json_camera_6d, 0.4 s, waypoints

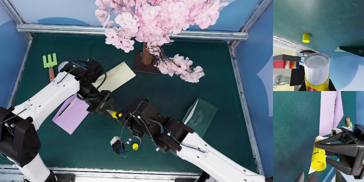R -51 98 669, -60 -4 80, -60 -63 -49, 44. L -93 92 729, 58 65 49, 53 -76 38, 25. Camera 843, 2 -41 -91
{"right": {"position": [-0.051, 0.098, 0.669], "rotation": [-0.526, 0.772, -0.358, -0.601, -0.634, -0.486], "gripper": 0.044}, "left": {"position": [-0.093, 0.092, 0.729], "rotation": [-0.619, -0.042, 0.784, 0.530, -0.759, 0.378], "gripper": 0.025}}

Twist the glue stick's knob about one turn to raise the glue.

{"right": {"position": [-0.065, 0.095, 0.695], "rotation": [-0.526, 0.769, -0.363, -0.601, -0.638, -0.481], "gripper": 0.044}, "left": {"position": [-0.093, 0.092, 0.729], "rotation": [-0.619, -0.042, 0.784, 0.530, -0.759, 0.378], "gripper": 0.000}}
